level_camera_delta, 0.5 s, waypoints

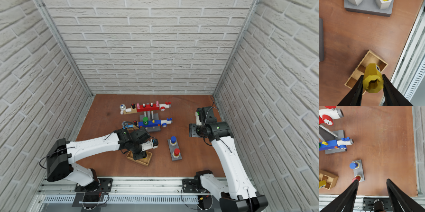R 205 654 368, -3 88 48, 100 4 -1, 59. L -97 784 289, 26 96 6, 28 -2 -96, 36. Camera 889, 0 77 64, 100 0 0

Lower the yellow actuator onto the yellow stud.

R408481519443521569501 L521443531471439442464
